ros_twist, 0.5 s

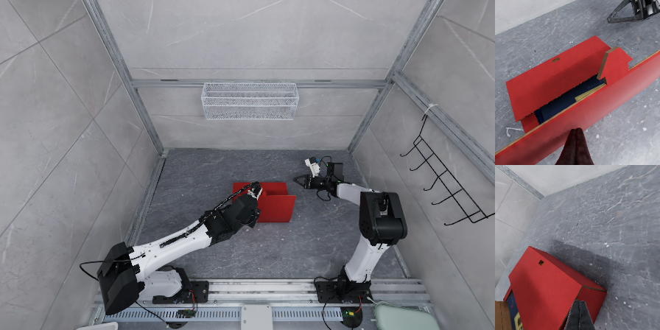R 446 -175 105, 45 79 -42, 44 -61 -66, 0. L 262 37 189, 68 -39 -62, -53 -85 -5, 0. Camera -114 64 889, 64 -1 -77, 0 -100 1

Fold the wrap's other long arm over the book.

right_twist: {linear: {x: 0.000, y: 0.000, z: 0.000}, angular: {x: 0.00, y: 0.00, z: 0.00}}
right_gripper: {position: 0.000}
left_twist: {linear: {x: -0.044, y: 0.020, z: 0.061}, angular: {x: 0.00, y: 0.07, z: 0.13}}
left_gripper: {position: 0.000}
